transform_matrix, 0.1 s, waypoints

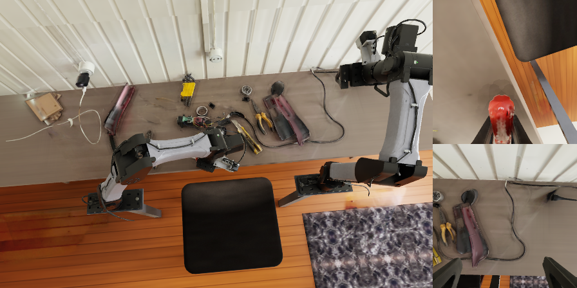R 279 -440 302, 48 1 -88, 2 -100 0, 92. L 119 43 29, 7 16 -98, -92 38 0, 19. Camera -148 14 1011, 32 -2 -95, -8 -100 -1
right matrix: 0.878 0.024 0.478 0.279 0.023 -1.000 0.008 -0.440 0.478 0.004 -0.878 0.302; gripper: 0.092
left matrix: -0.377 -0.924 0.068 0.119 -0.909 0.384 0.164 0.043 -0.177 0.000 -0.984 0.029; gripper: 0.019

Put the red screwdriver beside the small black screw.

right matrix: 0.878 0.025 0.478 0.278 0.024 -1.000 0.008 -0.440 0.478 0.004 -0.878 0.302
left matrix: -0.578 -0.810 0.103 0.124 -0.794 0.587 0.159 0.054 -0.190 0.010 -0.982 0.067; gripper: 0.000
